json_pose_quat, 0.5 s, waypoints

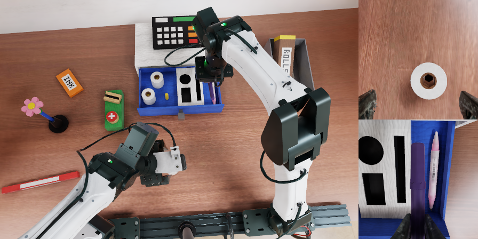R 426 -88 127, 11 0 -99, 0 -100 0, 11. L 179 61 94, 13 -47 -87, -99 -8 -11, 71. Camera 72 30 786, 32 -2 -95, -7 -100 0
{"right": {"position": [0.426, -0.088, 0.127], "rotation": [0.002, -0.998, 0.000, -0.056], "gripper": 0.011}, "left": {"position": [0.179, 0.061, 0.094], "rotation": [0.130, 0.701, -0.666, 0.219], "gripper": 0.071}}

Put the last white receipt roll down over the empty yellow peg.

{"right": {"position": [0.427, -0.094, 0.128], "rotation": [-0.005, -0.998, 0.007, -0.059], "gripper": 0.000}, "left": {"position": [0.175, 0.060, 0.094], "rotation": [0.140, 0.694, -0.671, 0.220], "gripper": 0.072}}
